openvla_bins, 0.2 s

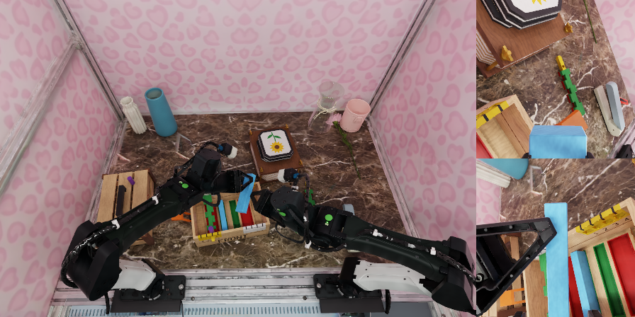R 61 116 790, -52 -22 82, 71 42 56, 40. L 24 68 848, 76 -2 65, 65 -7 -76, 34. Camera 940, -2 -55 -83

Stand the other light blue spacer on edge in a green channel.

123 125 136 130 127 127 110 128 128 128 128 128 128 0
